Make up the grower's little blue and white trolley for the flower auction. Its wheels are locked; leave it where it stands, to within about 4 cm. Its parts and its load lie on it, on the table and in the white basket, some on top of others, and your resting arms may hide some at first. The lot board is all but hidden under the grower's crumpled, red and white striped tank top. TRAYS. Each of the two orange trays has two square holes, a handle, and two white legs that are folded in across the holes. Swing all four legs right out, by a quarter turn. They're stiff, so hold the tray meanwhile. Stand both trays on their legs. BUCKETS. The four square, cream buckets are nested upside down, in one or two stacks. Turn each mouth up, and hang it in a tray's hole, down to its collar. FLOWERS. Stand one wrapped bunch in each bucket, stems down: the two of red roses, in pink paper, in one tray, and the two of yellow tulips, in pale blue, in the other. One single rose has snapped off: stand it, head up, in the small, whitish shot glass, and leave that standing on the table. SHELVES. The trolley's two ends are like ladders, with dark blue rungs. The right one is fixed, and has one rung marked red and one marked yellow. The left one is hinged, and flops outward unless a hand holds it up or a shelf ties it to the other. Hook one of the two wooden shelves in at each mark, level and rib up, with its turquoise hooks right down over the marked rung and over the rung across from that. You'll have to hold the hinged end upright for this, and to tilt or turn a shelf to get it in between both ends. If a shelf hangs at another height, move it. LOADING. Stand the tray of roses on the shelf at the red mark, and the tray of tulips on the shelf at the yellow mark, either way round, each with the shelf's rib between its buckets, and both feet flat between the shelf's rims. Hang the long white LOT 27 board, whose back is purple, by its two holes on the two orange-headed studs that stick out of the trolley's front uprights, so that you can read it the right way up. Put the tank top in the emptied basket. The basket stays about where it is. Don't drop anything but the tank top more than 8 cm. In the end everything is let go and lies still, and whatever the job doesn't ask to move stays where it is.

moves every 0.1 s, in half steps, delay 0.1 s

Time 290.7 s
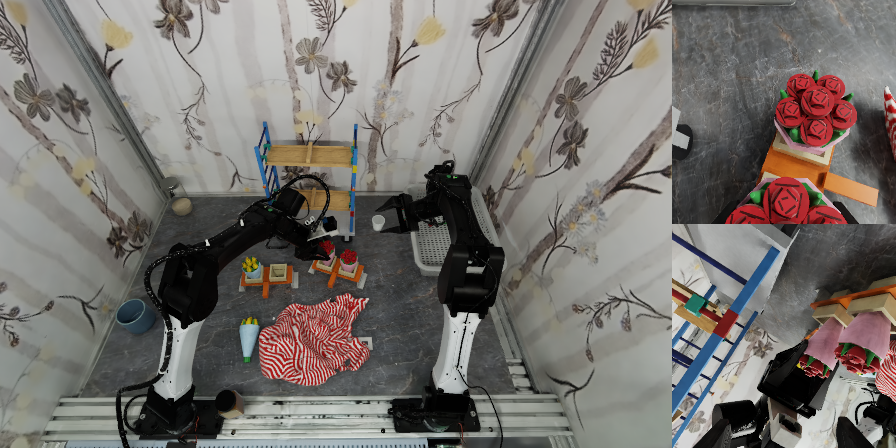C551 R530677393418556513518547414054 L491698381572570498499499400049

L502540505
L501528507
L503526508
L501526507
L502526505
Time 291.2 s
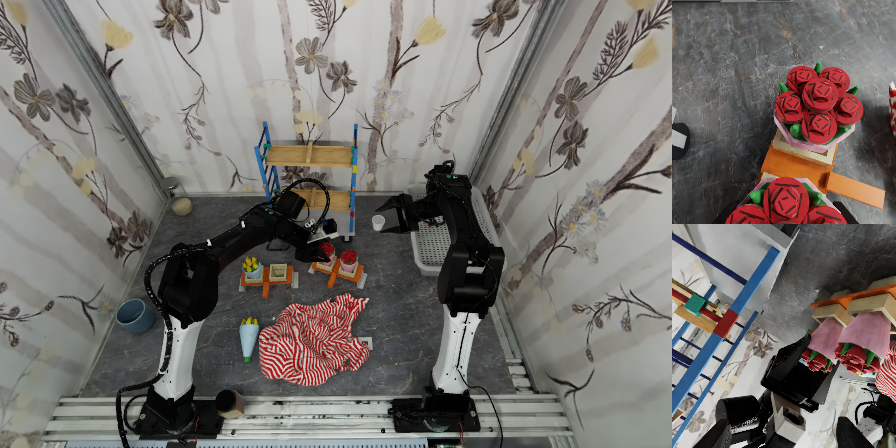C551 R530677393418556513518547414054 L491700381572569499499500400049

L500526504496498505490
L500526504496498505490
L499522502
L501512503
L501504503
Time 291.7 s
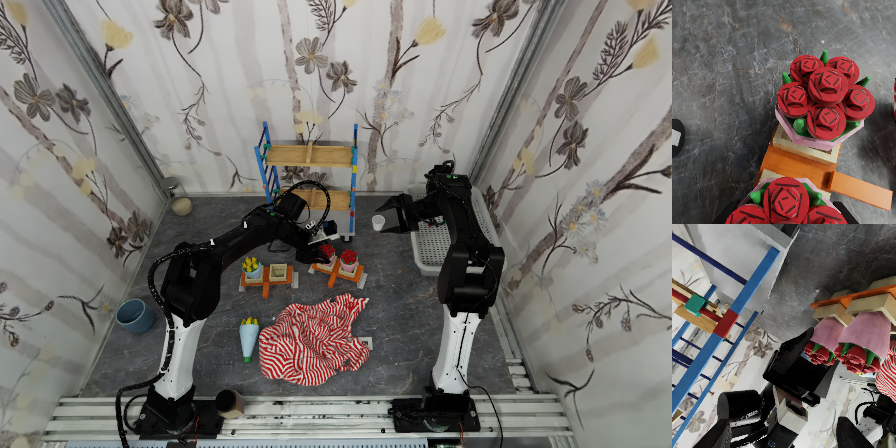C551 R530677393418556513518547414054 L491703381572570498499498400049

L498504504
L498504504
L498504504
L499504502
L497504503
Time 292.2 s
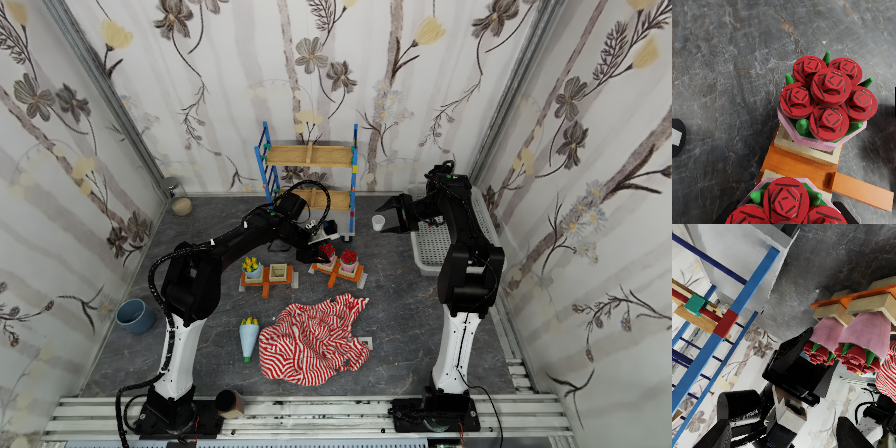C551 R530677393418556513518547414054 L491703382571570498499498400049

L497504501
L497504501
L498504499
L497504501
L498504499
L498504499
L498504499
L498504499
L496504500
L498504499
L498504499
R533516514497506475500 L498500499
R566532529495512448500 L497494501
R624532562503524415480 L494494498497500501514
R670534586507534390480 L492494492496502500514
